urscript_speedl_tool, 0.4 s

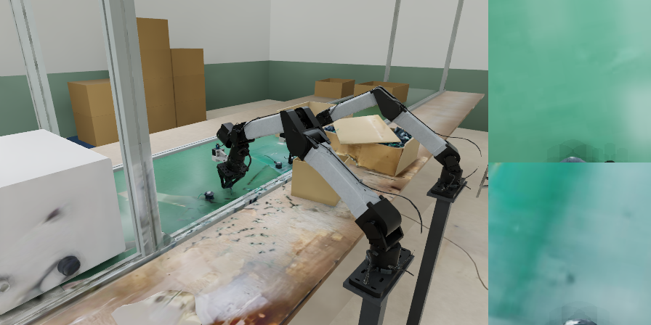R 215 496 1329, -46 85 24, 46 0 89, 34. L -62 488 1059, -27 91 32, 76 0 64, 34. Camera 513, 0 36 93, 100 0 0

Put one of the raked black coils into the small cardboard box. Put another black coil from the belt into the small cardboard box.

speedl(in_tool([0.006, -0.001, -0.002, 0.00, 0.00, 0.00]), a=5) # right
rq_move(196) # right
speedl(in_tool([0.004, -0.003, -0.003, 0.00, 0.01, 0.00]), a=5) # left
rq_move(195) # left
